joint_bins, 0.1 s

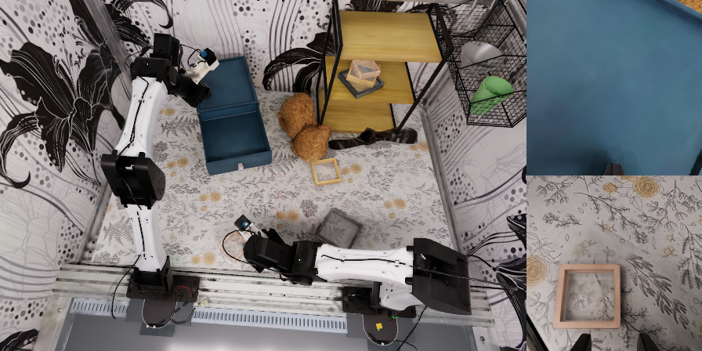R joints 79 88 49 -12 19 22, 126 64 95, 43 53 -73, 78 -63 0, 28. L joints -1 125 134 -69 26 32, 520 223 238, 45 -42 -79, -67 -75 1, 0. Camera -87 18 922, 45 3 -89, 6 -100 0

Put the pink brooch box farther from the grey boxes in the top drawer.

125 140 131 142 124 123 77 128 128 128 128 128 128 0
